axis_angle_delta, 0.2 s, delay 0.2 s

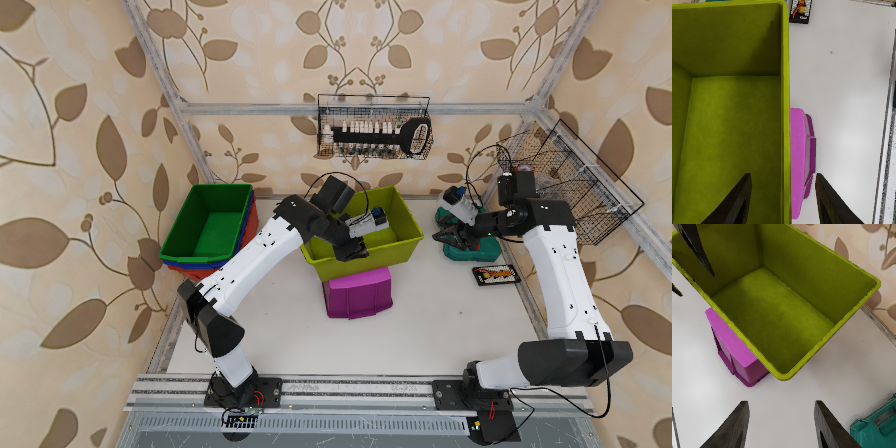R 307 -204 329, 38 67 -64, 88 -48 3, 46. L 279 -8 294, 20 -59 -78, -96 -26 -6, 46. Camera -146 47 888, 65 2 -76, 1 -100 -1

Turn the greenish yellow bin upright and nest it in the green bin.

right position: 1.2 -3.7 -1.4; rotation: -0.07 0.34 -0.94 12.1; gripper: 4.7
left position: 0.1 -0.4 0.5; rotation: 0.46 -0.73 0.50 2.2; gripper: 4.7
